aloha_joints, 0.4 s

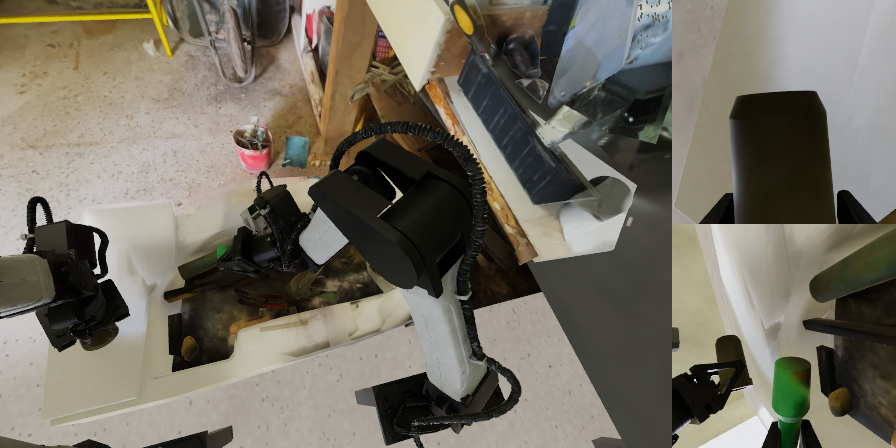R joints 31 129 51 32 -42 61, 314 92 -35, 10 84 -54, -16 -52 -84, 10. L joints 9 105 37 -16 -20 -17, 249 326 -51, 5 35 -93, 46 -84 -29, 54. Camera 53 -6 572, 45 -20 -87, -23 -97 11
[0.149, 1.828, 0.647, -0.284, -0.345, -0.302, 0.57, 0.545, 2.249, 0.891, 0.559, -0.725, 1.071, 0.10]

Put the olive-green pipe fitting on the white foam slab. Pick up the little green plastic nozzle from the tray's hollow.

[0.162, 1.877, 0.653, -0.160, -0.360, -0.283, 0.50, 0.563, 2.296, 0.966, 0.673, -0.811, 1.043, 0.04]
